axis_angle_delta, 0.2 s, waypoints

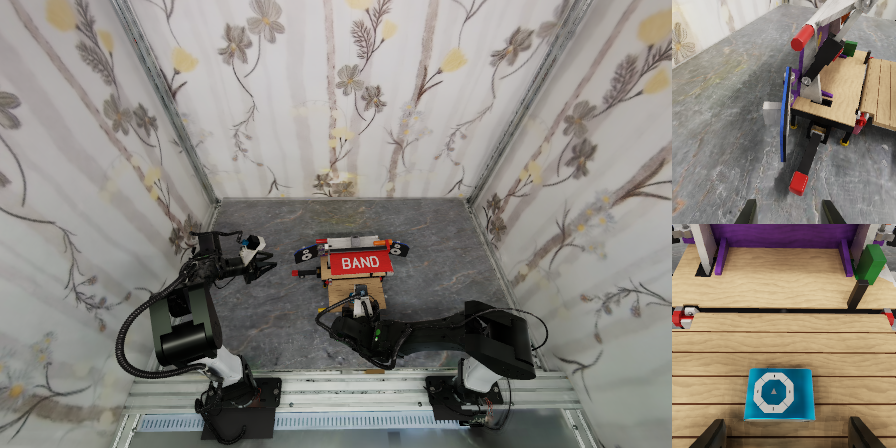R 224 -20 72, 84 5 -55, 8 -100 2, 67. L 344 257 142, 42 -83 -38, -89 -45 1, 35. Camera -127 63 893, 64 -2 -77, -1 -100 1

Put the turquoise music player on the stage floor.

right position: -4.4 -9.1 4.7; rotation: 0.03 0.01 1.00 21.2; gripper: 5.3
left position: 0.0 0.0 0.0; rotation: 0.17 -0.47 -0.87 0.5; gripper: 3.6
